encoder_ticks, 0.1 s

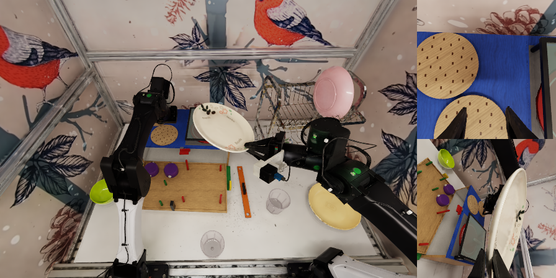R joints 27 65 67 -19 -36 -82, 273 -54 374, 42 88 -24, 39 6 92, 6. L joints -9 130 138 -64 -4 -6, 553 237 224, 55 0 -83, -2 -100 -1, 44. Camera -48 61 797, 64 0 -77, -1 -100 -1
2360,2793,2813,1837,1642,1115,6,1951,3524,3620,1317,2007,1981,44

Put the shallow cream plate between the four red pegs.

2388,2826,2751,1888,1656,1051,0,1951,3524,3620,1317,2007,1981,44
